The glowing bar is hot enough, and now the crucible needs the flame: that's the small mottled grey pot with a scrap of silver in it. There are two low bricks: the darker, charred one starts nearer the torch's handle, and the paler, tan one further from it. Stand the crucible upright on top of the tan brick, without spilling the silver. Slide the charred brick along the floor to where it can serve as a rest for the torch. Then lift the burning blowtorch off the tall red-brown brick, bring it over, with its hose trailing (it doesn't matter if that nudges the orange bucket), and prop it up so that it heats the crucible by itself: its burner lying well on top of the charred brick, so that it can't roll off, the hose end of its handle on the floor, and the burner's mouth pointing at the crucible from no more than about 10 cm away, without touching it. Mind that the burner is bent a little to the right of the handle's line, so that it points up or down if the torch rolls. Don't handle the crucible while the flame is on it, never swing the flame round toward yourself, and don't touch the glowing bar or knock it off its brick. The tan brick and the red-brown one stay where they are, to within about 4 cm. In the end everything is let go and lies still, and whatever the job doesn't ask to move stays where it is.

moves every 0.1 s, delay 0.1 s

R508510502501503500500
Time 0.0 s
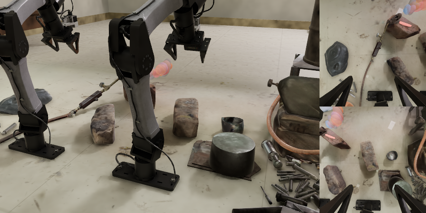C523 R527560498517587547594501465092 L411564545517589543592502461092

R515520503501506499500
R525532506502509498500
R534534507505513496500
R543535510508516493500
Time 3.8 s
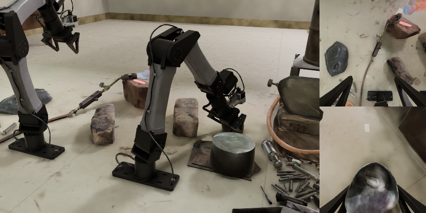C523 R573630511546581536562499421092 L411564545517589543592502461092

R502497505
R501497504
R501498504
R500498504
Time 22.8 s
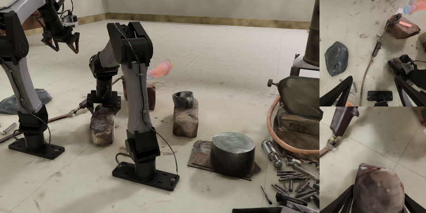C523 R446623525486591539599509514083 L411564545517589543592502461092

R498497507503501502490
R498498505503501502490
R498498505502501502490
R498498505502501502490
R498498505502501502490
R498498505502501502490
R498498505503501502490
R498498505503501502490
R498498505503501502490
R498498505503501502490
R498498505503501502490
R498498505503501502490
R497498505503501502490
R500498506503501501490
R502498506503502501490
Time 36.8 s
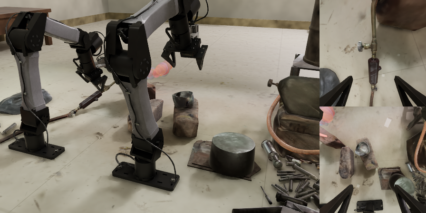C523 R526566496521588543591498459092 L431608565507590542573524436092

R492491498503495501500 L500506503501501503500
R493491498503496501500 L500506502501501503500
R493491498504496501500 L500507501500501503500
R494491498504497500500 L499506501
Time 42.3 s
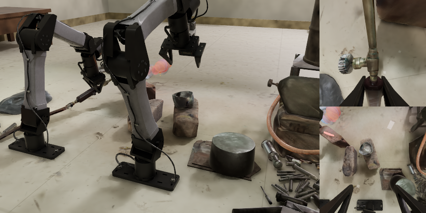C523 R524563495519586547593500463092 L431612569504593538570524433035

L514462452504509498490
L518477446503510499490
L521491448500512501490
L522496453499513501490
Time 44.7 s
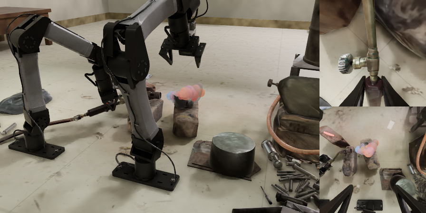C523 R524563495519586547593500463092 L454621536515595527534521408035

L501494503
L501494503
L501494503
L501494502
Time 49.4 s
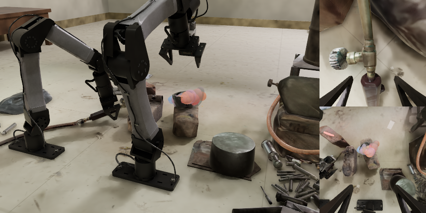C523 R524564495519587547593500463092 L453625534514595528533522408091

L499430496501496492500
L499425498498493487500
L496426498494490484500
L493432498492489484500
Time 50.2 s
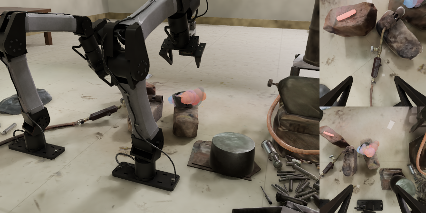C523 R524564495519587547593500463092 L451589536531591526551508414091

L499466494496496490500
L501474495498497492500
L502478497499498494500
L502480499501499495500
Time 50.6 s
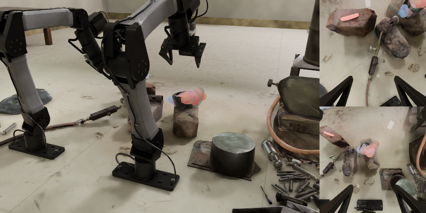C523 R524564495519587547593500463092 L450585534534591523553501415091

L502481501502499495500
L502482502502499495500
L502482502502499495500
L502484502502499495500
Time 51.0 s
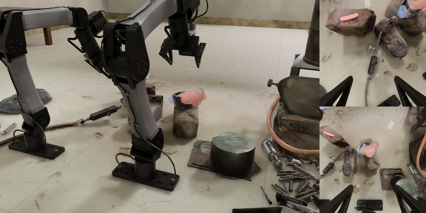C523 R524564495519587547593500463092 L450583534535591523554500416091

L502489500501499497500
L501495499
hold
hold
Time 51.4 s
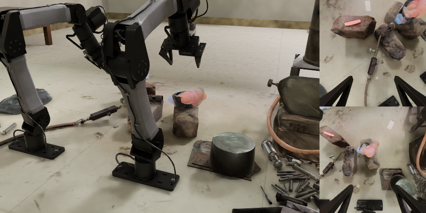C523 R524564495519587547593500463092 L451580535538589524555500416091

hold
hold
hold
hold
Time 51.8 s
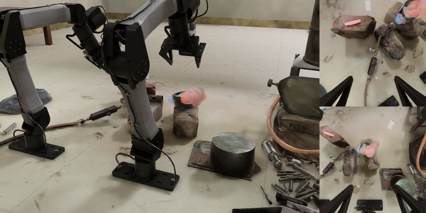C523 R524564495519587547593500463092 L451580534538589524555499416091

hold
hold
hold
hold
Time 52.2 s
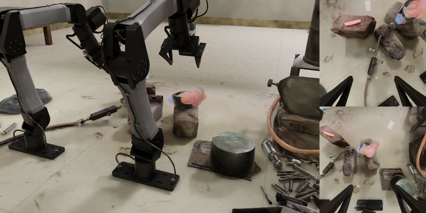C523 R524564495519587547593500463092 L451580534538589524555499416091

hold
hold
hold
hold
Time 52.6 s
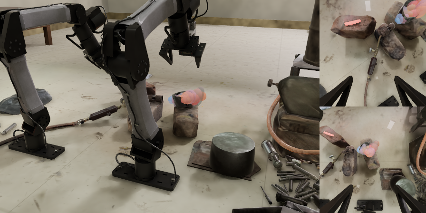C523 R524564495519587547593500463092 L451580534538589524555499416091

done
